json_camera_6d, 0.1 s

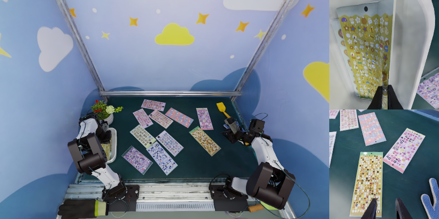R 379 143 848, -45 -5 89, 81 -44 38, 28. L -372 215 880, 7 63 77, 98 -18 6, 9. Camera 893, 1 -64 -77
{"right": {"position": [0.379, 0.143, 0.848], "rotation": [-0.371, -0.898, -0.235, 0.815, -0.436, 0.382], "gripper": 0.028}, "left": {"position": [-0.372, 0.215, 0.880], "rotation": [-0.177, -0.753, 0.634, 0.982, -0.182, 0.059], "gripper": 0.009}}

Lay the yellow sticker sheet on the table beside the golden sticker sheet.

{"right": {"position": [0.379, 0.143, 0.848], "rotation": [-0.371, -0.898, -0.236, 0.815, -0.436, 0.381], "gripper": 0.028}, "left": {"position": [-0.378, 0.184, 0.836], "rotation": [-0.171, -0.756, 0.631, 0.984, -0.161, 0.073], "gripper": 0.002}}
